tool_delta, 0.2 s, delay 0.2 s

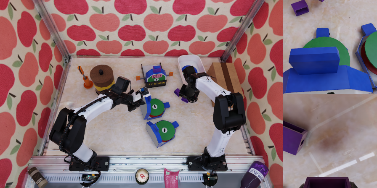R 283 896 509, 4 99 13, 89 3 -46, 46. L 19 826 435, 75 65 15, 21 -2 -98, 0. Camera 963, 1 86 51, 100 -1 0

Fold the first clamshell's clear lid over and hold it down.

R470471509486503586454 L520485553506507500500
